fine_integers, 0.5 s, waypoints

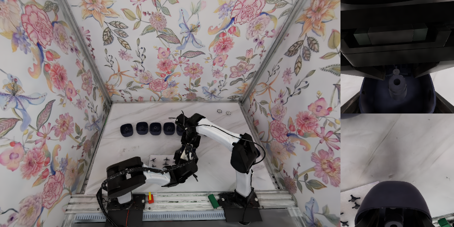R 273 -51 120, 0 -4 -100, -32 -95 3, 46. L 235 -35 116, 88 -32 -36, -35 -94 -2, 83. Camera -126 75 910, 64 -1 -77, -2 -100 0
27280,-5126,11955,30648,-5061,158,4614,23478,-3525,11649,24082,-4552,16598,8310

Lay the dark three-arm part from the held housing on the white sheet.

27067,-4844,12315,30966,-4968,629,4582,23471,-3526,11634,24087,-4562,16590,7376
